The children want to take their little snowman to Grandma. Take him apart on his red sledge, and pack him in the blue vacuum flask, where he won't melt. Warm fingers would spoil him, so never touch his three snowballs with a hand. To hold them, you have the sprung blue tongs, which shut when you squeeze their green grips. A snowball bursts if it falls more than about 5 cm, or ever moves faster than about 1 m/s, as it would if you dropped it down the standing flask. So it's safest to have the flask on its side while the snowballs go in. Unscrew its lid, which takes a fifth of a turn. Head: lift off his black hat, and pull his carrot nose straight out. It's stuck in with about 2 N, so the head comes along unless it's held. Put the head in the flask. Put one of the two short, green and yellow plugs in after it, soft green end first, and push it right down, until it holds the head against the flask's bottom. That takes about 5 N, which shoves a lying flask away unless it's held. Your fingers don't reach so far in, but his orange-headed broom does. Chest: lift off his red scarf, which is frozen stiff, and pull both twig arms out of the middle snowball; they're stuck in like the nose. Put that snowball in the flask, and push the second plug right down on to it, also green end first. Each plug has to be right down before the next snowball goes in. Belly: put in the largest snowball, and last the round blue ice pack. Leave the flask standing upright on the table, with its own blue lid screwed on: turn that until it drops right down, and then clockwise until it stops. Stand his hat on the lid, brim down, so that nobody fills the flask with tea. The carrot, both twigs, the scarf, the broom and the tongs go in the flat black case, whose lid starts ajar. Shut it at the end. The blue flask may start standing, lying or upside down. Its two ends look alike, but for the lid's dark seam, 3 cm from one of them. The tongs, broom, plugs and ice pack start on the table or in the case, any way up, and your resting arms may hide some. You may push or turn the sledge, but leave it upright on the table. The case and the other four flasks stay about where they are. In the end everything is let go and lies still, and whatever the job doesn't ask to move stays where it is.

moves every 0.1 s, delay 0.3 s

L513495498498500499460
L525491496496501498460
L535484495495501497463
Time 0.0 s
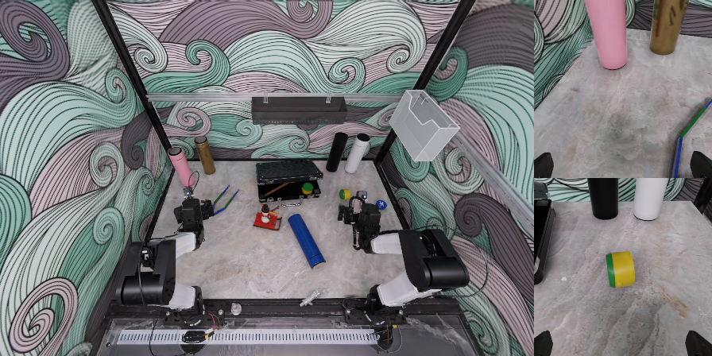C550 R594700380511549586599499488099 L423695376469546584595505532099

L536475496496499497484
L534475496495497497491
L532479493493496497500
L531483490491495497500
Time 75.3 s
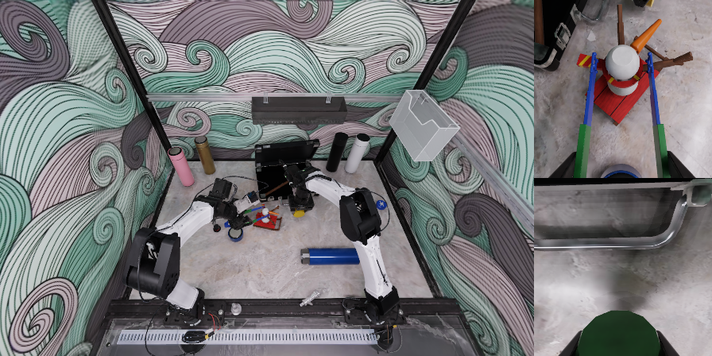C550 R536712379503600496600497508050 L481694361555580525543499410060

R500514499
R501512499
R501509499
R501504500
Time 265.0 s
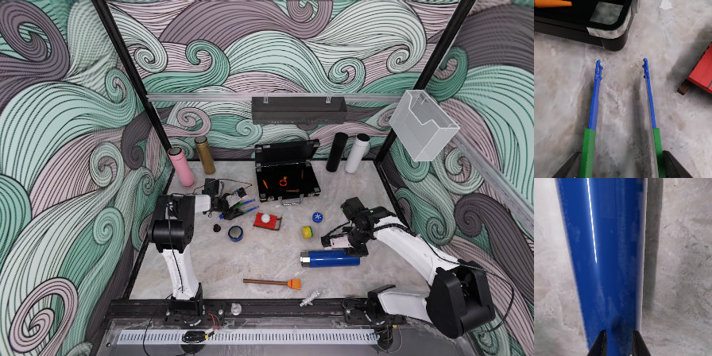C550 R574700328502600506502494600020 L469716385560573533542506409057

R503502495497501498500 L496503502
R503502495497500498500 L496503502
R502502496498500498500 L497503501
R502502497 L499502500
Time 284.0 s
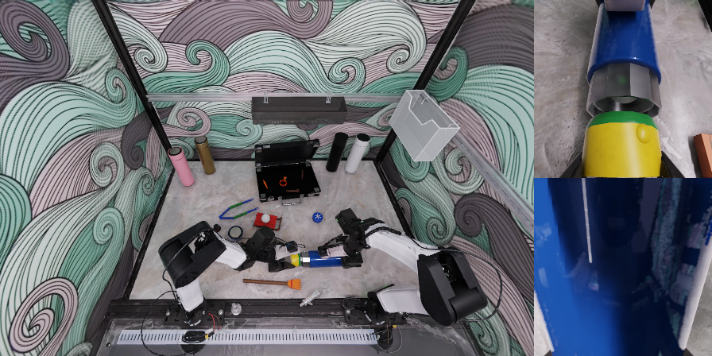C550 R574715327503600504499496600065 L525714325582558502504499400050

L508501502
L508502501
L509500502499499500504
L508503500498500501500
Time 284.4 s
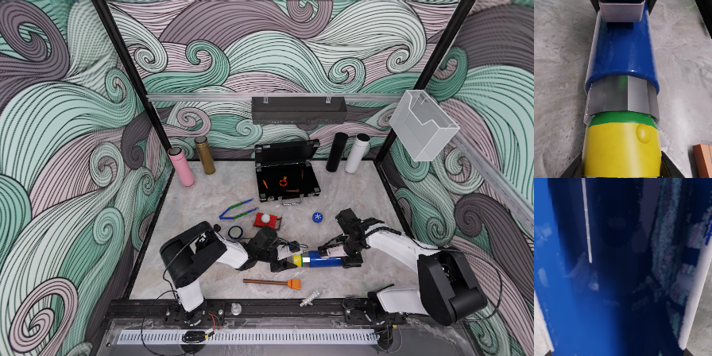C550 R574715327503600504499496600065 L528713324582558502504499400050

L507505499498500503490
L505505498498500503490
L506504498
L508504499499500501504
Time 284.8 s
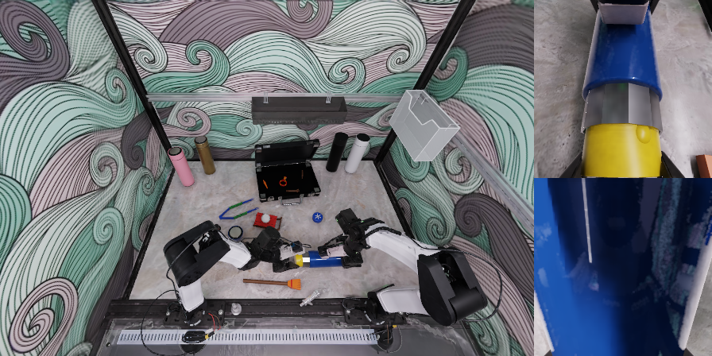C550 R574715327503600504499496600065 L530714325581559502504498400050

L508504498
L507501499500501500490
L506499500501501498490
L507497501501501497490
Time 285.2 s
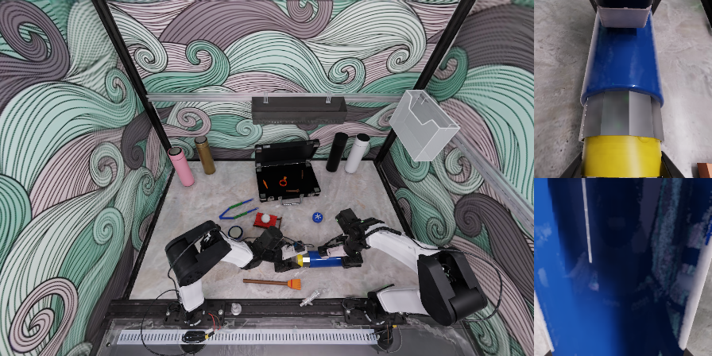C550 R574715327503600504499496600065 L531714325580559502504498400050

L507497501501501497504
L506497501501501497500
L506497501501501498490
L506497501
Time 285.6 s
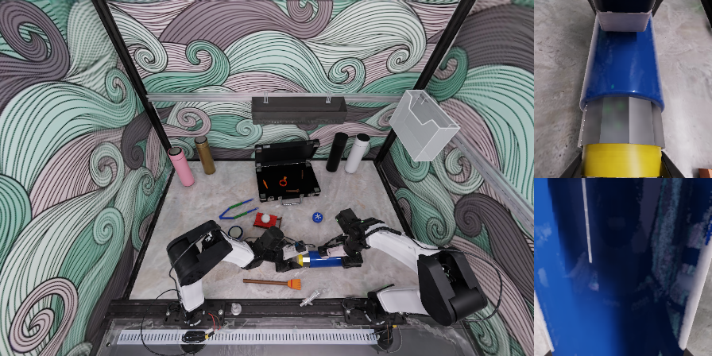C550 R574715327503600504499496600065 L532714325580559502504498400050

L506497501
L506497501501501498504
L505497501
L504497501501501498490
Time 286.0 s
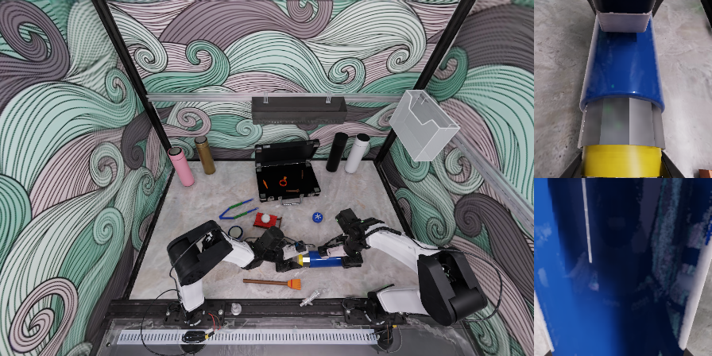C550 R574715327503600504499496600065 L532714325581559502504498400050

L504497501
L504497501501501498514
L504497501501501498513
L504497501501501498510
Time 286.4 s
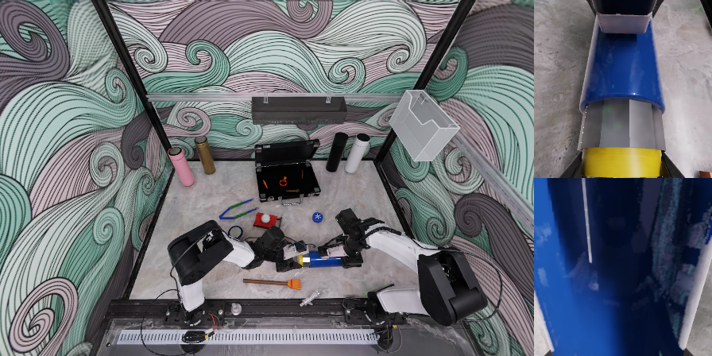C550 R574715327503600504499496600065 L532714325581559502504498400050

L502496500
hold
L498501499
L491500498
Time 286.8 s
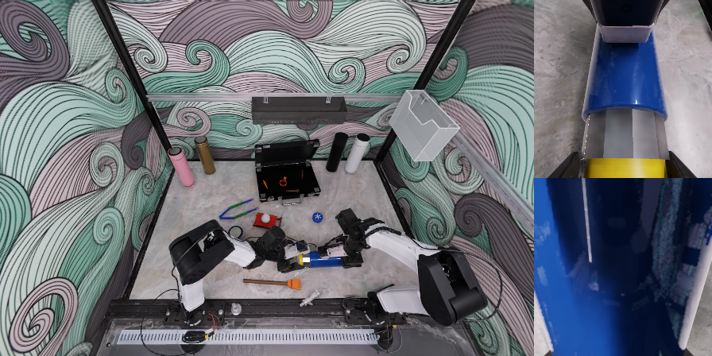C550 R574715327503600504499496600065 L534713325582558502504499400062

L485500497500501499500
L481500496500502499500
L480499497
L484495498502502498500
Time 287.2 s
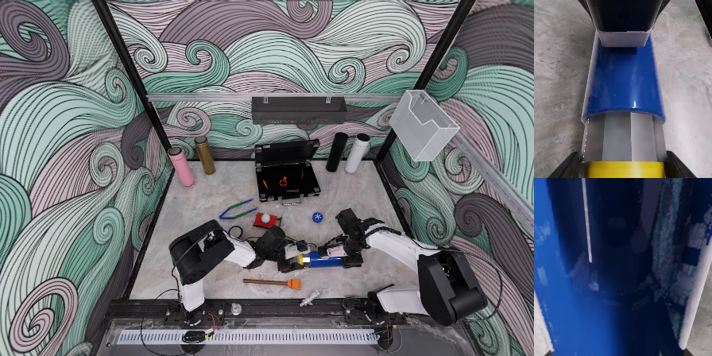C550 R574715327503600504499496600065 L533713325582557501503499400062

L488494497502503498500
L488497498501501500500
L488500501500499501500
L487502502500497502500
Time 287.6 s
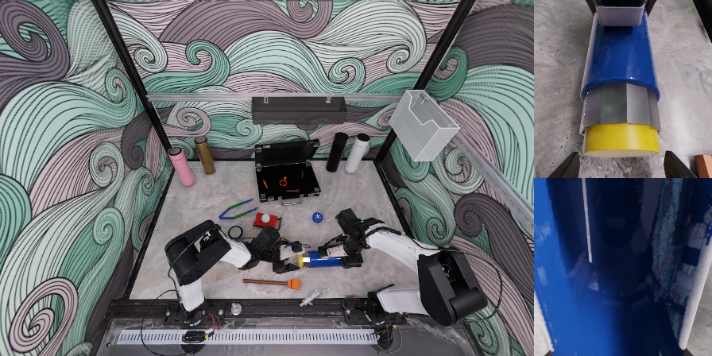C550 R574715327503600504499496600065 L529713324582557500501498400062

L487503501499497502500
L489502499500498502500
L492501500
L493500500
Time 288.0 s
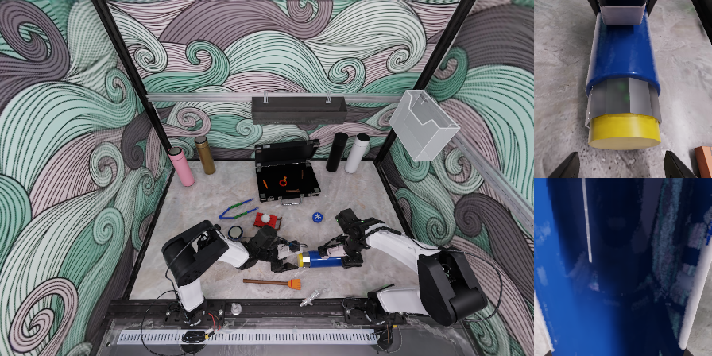C550 R574715327503600504499496600065 L527713325582557501502499400062

L493501500
L493501500
L493501500
L495502500
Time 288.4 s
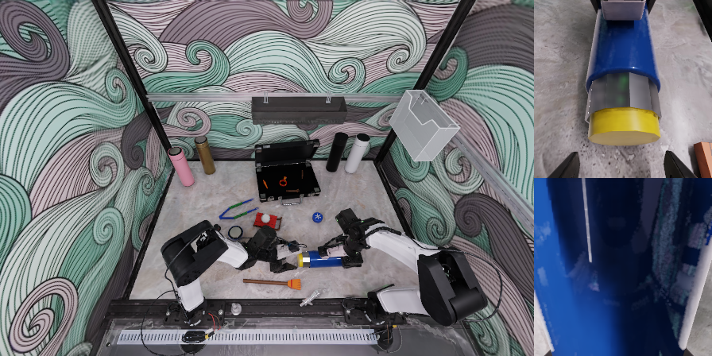C550 R574715327503600504499496600065 L527713325583556501502499400062

L496503500
L498503500
L498503500
hold
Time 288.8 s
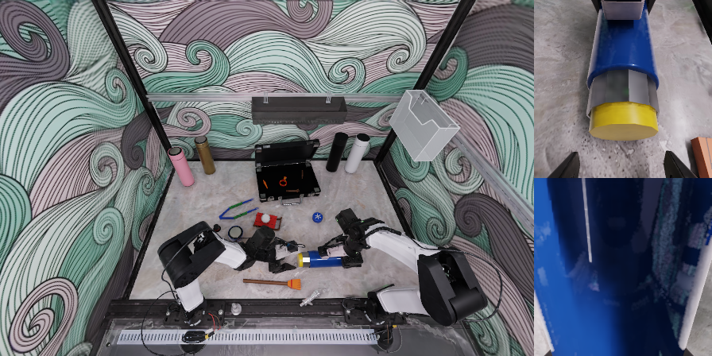C550 R574715327503600504499496600065 L526713325582557502503499400062

hold
hold
hold
L501503501498497496460
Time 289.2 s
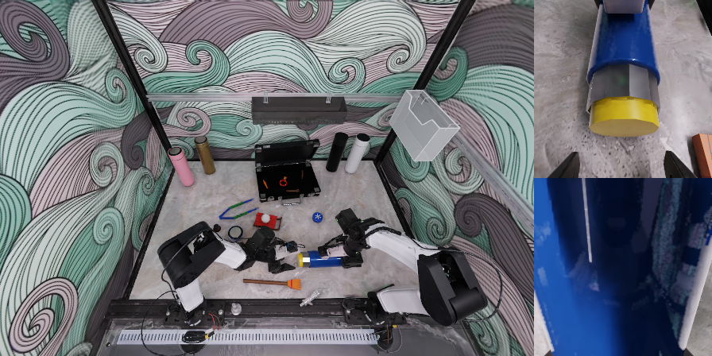C550 R574715327503600504499496600065 L525714325582558502504499400062

L502505501496494491460
L503505502496494490462
L508502503498493486483
L514494505502492481493
L515491505504492481500
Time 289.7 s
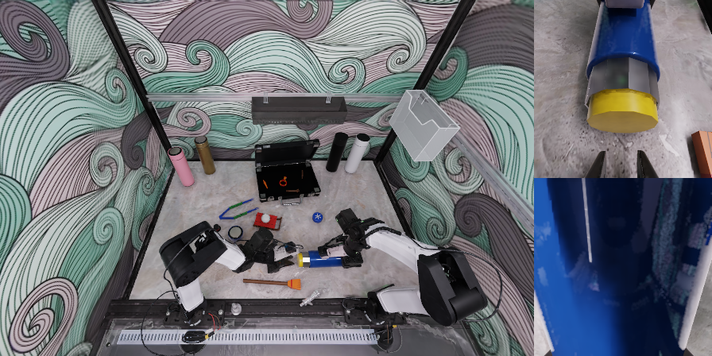C550 R574715327503600504499496600065 L524717324583556503507496400013

L515488506504493482500
L516487506503495487500
L515489506502497491500
L515492505501499494500
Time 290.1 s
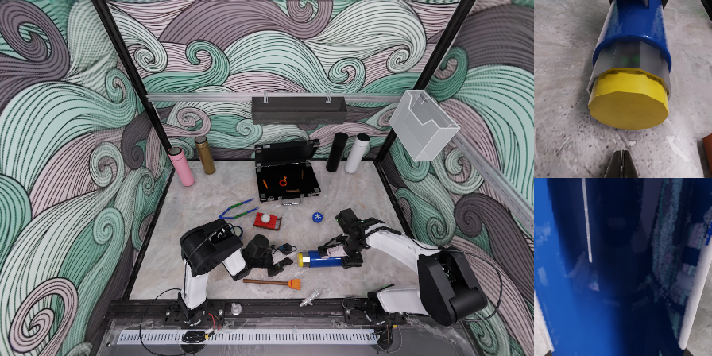C550 R574715327503600504499496600065 L525719324589545510514495401002

L516496504501500497500
L514498503
L513499501
L512502500
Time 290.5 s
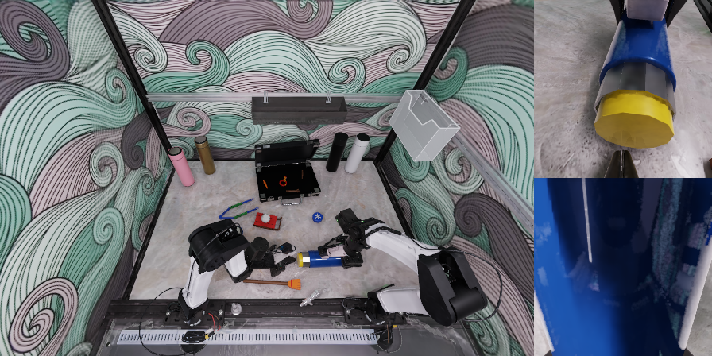C550 R574715327503600504499496600065 L528717326591540513516496401002

L514502500
L516501499
L517501499
L518500499
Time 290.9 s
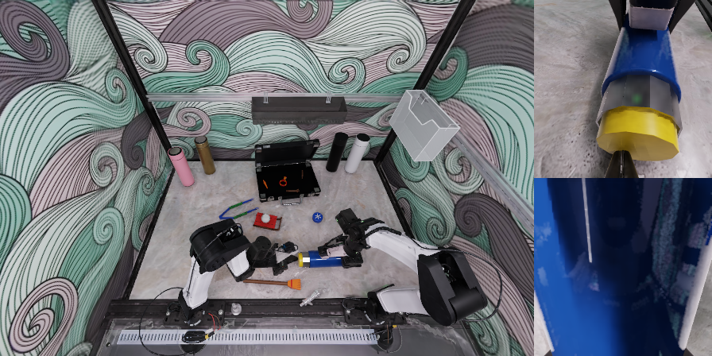C550 R574715327503600504499496600065 L530717327591540514516497401002

L520499498
L519498498
L519498498
L522497498500502497500
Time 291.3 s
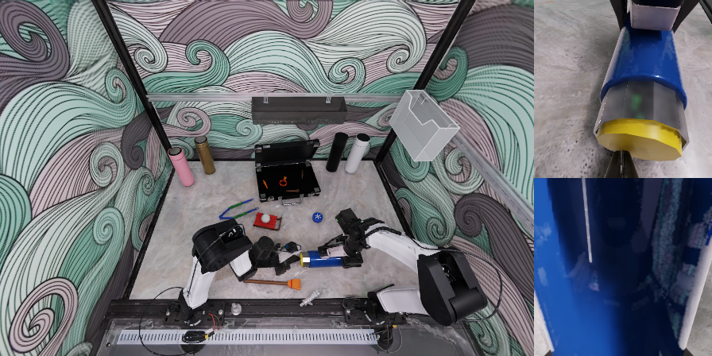C550 R574715327503600504499496600065 L532717327590541514517497402002

L525495497500502496500
L526493497500503495500
R497500501 L524489496502504494500
R496500501 L521486495503505493500
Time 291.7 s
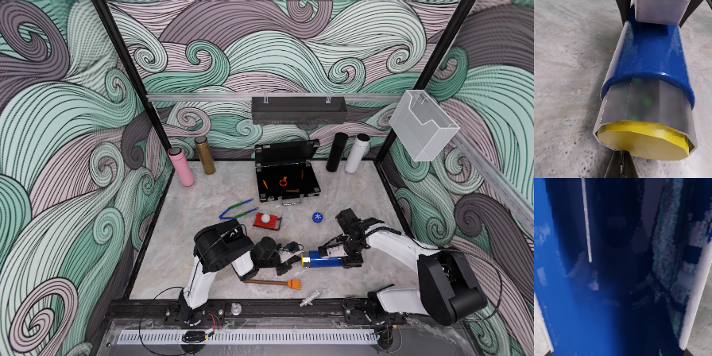C550 R574715327504600504500496600065 L533719327589543516519496402002

R494500501501498503490 L500500500500500500500
R494500501501498503490
R494500501501499503490
R494500501501499503490 L502500498
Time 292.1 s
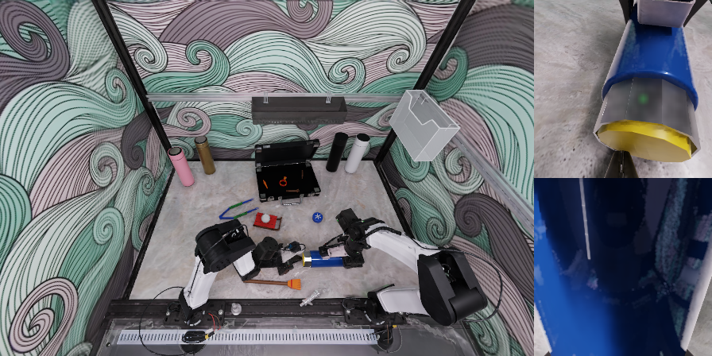C550 R575715327506600504500496600065 L534719328589543516520496402002

R494500500500499503490 L498499499
R495500500500499503490 L494498500500501499500
R495500500 L493497499501501498500
R497500499 L495496498501502497500
L497494497501503497500
L498494497502504496500
R502500499 L499493497502504496500
R502501499 L499492496502504495500
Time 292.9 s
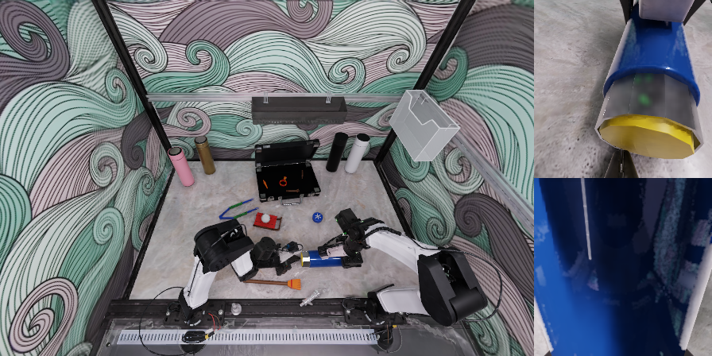C550 R573715327503600504499496600065 L531719328589543516520496402002

R502501500 L501491497502504495500
R502501500 L501490497502504494500
R503501499 L500494497502504496500
R502501499 L499499496501504497500
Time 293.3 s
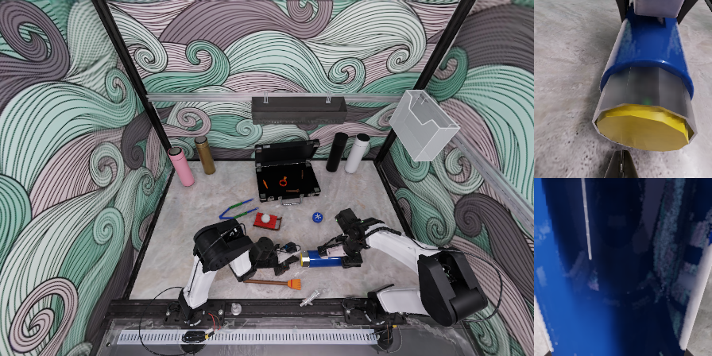C550 R573715327503600504499496600065 L530719327590542515518496402002

R502501500 L499501496501503497500
R502501500 L499500496501503497500
R502501500 L499499496501503497500
L499493497502504496500
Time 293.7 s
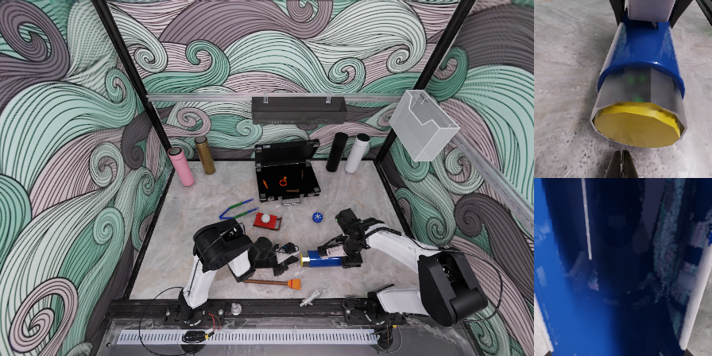C550 R573715327502600504499496600065 L530718326591540513516497401002

L500489499503503494500
L501489499502503495500
L502490499502503495500
L503492499502502496500
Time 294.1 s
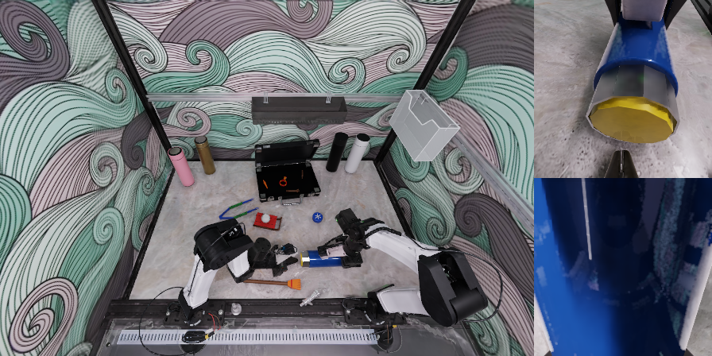C550 R573715327502600504499496600065 L529718326591539512514497401002

L503492500502502496500
L502493500502502497500
L502494499502502497500
L502494499501502497500
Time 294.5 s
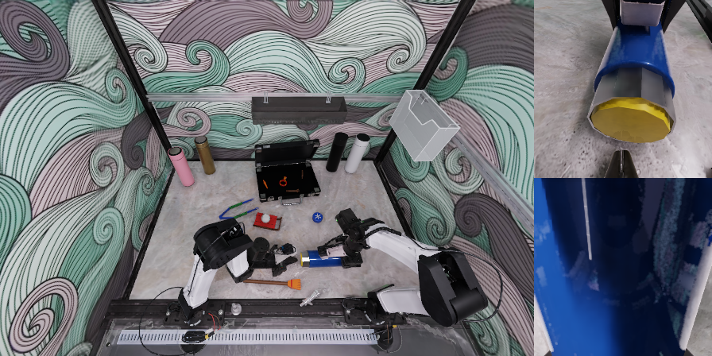C550 R573715327502600504499496600065 L529717326592538512514498401002

L502496500
L501498500
hold
hold
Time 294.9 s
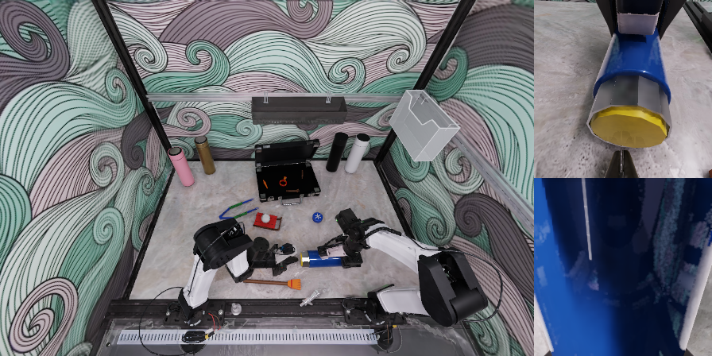C550 R573715327502600504499496600065 L529715325593535511512499401002

hold
L500502500
L500502500
hold
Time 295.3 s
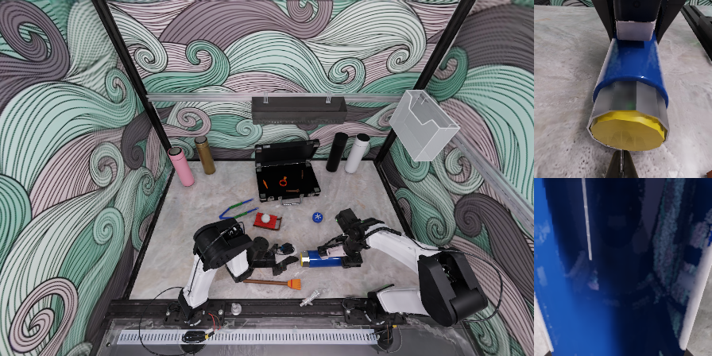C550 R573715327502600504499496600065 L530715325593534510511499401002

L500502500
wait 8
L503501502500498501500
L506501502
L508502504499496502500
L509503504498496502500
L508506504498496503500
L505506503498496503500
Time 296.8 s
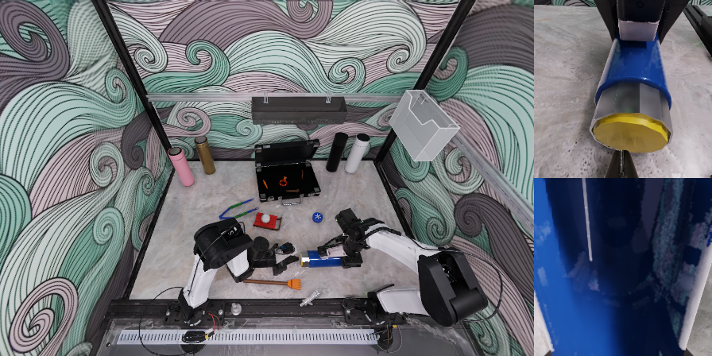C550 R573715327503600504499496600065 L531714326593534512513499401002

L507503502499497502500
L509501501
L511500500
L513498500
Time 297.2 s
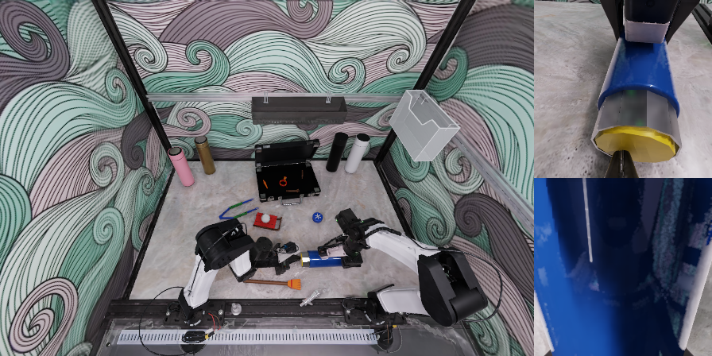C550 R573715327503600505499495600065 L532716327592536514516498401002

L515497499
L515496498
L516492498
R497500499 L517489498501503497500
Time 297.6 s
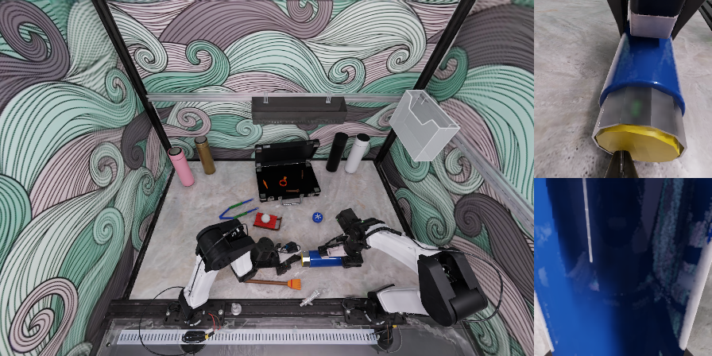C550 R574715327503600505500495600065 L533717327591538516518497402002

R497500499 L518485498501503496500
R497500499 L519482497502503495500
R496500499 L520479497503503495500
R495500499 L520478497503503494500
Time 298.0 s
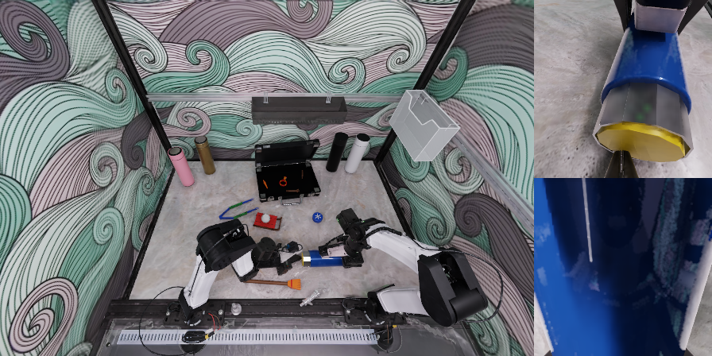C550 R575715327504600505500495600065 L533718328590540516519497402002

R495500499 L522476497503504494500
R494500498 L524474496504504493500
R493500498 L525473496504504493500
R492500498499499503490 L500500500500500500500
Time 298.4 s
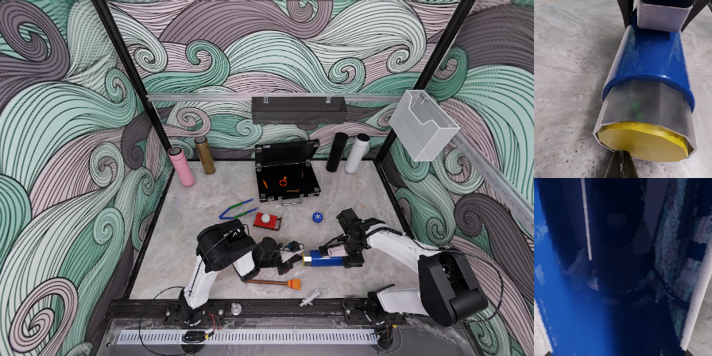C550 R575715327506600505500495600065 L534718328590541517520496402002

R491500498499499504490 L500500500
R491500498499499504490
R491500498499498504490 L501499498
R491500498499499504490 L499492500502501498500
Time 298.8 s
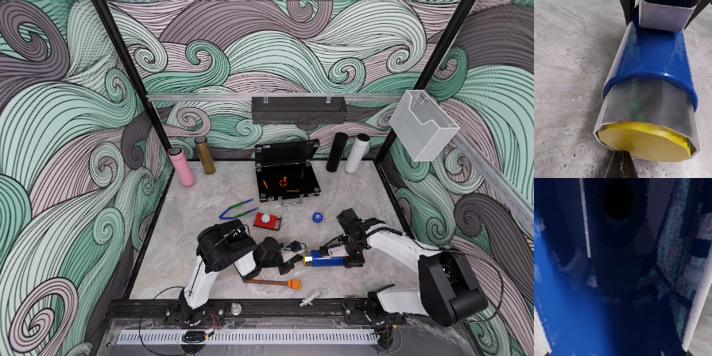C550 R576715327507600505500495600065 L535719328589542517520496402002

R491500497499499504490 L496485502503501496500
R491500498499499504490 L495484500503502495500
R491500498499499504490 L494482499503502495500
R491500498499499504490 L496481498504503495500
R491500497499499504490 L497481497504503495500
R491500497499499504490 L497481498504503495500
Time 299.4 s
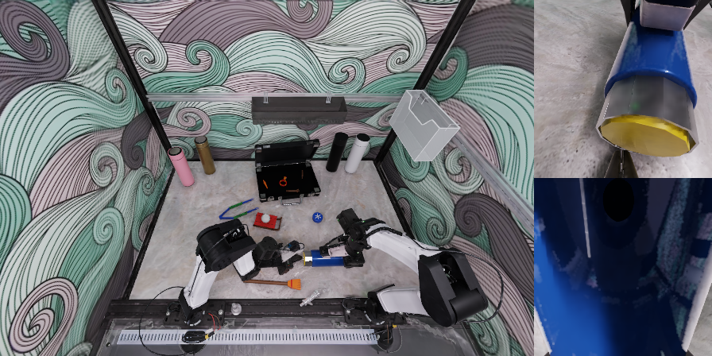C550 R576715327507600505500495600065 L533718328590541516520495402002

R491500497499499504490 L496483497504503496500
R491500498499499504490 L496483497504503496500
R491500498499499504490 L496482497504503496500
R491500498499499504490 L496483497504503496500
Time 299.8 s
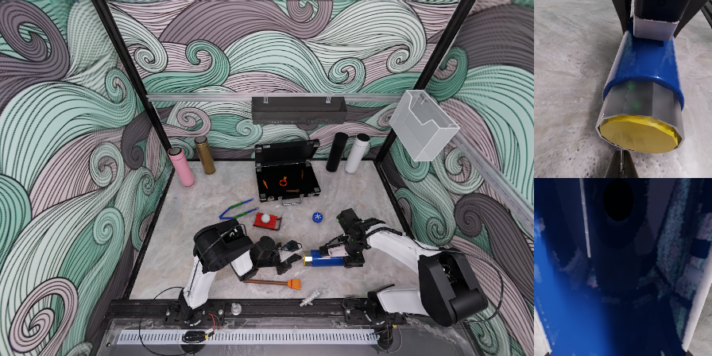C550 R576715327507600505500495600065 L532716328591539515518496402002

R491500498499499504490 L496483498504503496500
R492500498499499504490 L496484497504504496500
R492500498499499504490 L496484497504504496500
R492500498498499504490 L495488496503503497500
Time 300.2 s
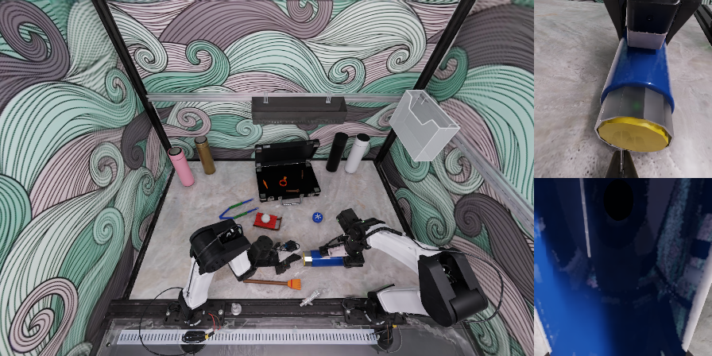C550 R576715327507600505500495600065 L532713327592537514516497401002

R492500497498499504490 L495493496502502498500
R492500498499499504490 L494496497502502499500
R492500498499499504490 L495496498
R492500498499499504490 L496495499
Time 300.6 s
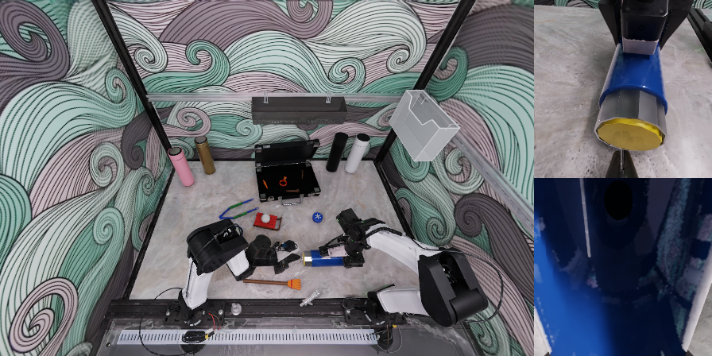C550 R576715327507600505500495600065 L531712326593535512514497401002

R492500498499499504490 L498495499
R492500498499499504490 L498495499
R492500498499499504490 L498495499
R492500497498499504490 L498495499
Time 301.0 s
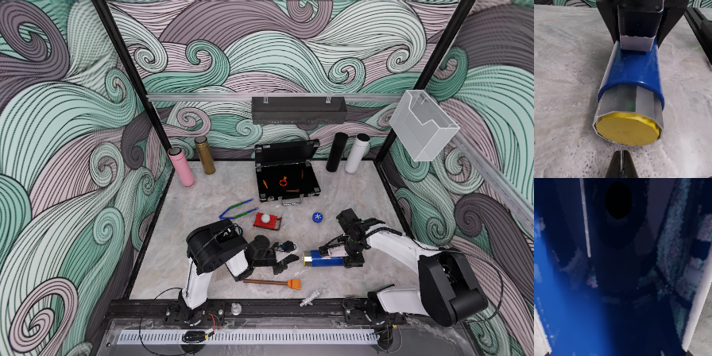C550 R576715327507600505500495600065 L530712326593535511513498401002

R493500497498499504490 L498495499
R492500498499499504490 L499494500
R492500498499499504490 L500495500
R492500498499499504490 L501497501
R492500498499499504490
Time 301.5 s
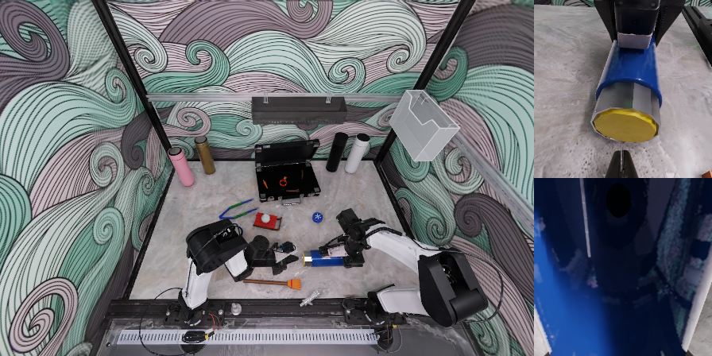C550 R576715327507600505500495600065 L529712325593535511512499401002

R492500498499499504490
R492500498499499504490
R493500498498499504490 L502503500498499501500
R493500497498499504490 L504504500498499502500
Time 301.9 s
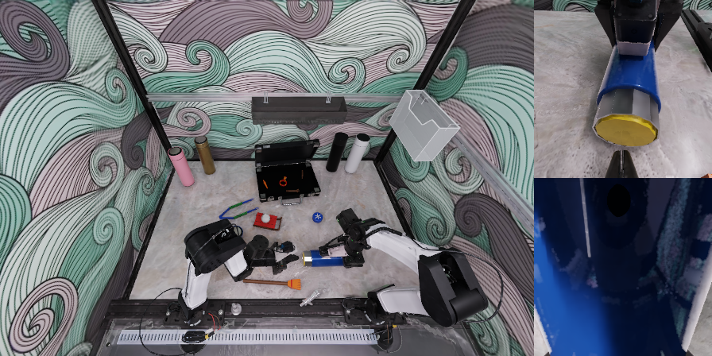C550 R576715327507600505500495600065 L529711326593534511512499401002

R493500498498499504490 L507506500497498503500
R492500498499499504490 L509508500497498503500
R492500498499499504490 L510509501496497504500
R492500498499499504490 L510512502496497504500
R492500498499499504490 L507513502495497505500
R492500498499499504490 L507514502496497505500
R492500498499499504490 L508514501496497504500
